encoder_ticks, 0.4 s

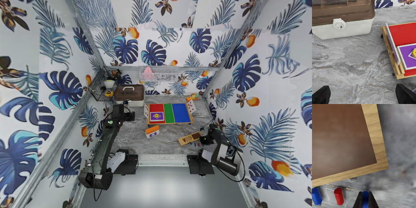R joints -28 69 28 -49 0 -29, 130 -373 20, -1 0 -100, 3 -100 0, 9. L joints -5 55 62 -49 1 0, 285 278 270, 73 -7 -68, -10 -100 0, 89. Camera -122 62 899, 63 0 -78, 0 -100 1
1733,2829,2363,1491,2050,1717,9,1995,2679,2750,1490,2056,2054,89

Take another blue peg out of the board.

1729,2825,2353,1500,2048,1708,22,1995,2679,2750,1490,2056,2054,90
